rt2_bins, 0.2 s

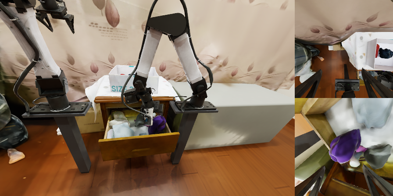R 77 -123 153, 14 -39 -91, 35 88 -33, 88. L 270 360 564, 46 1 -89, 2 -100 0, 92. Camera -410 9 548, 86 -14 -49, -13 -99 7

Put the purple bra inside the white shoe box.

0 131 120 109 128 128 128 9 128 128 128 128 128 128 0
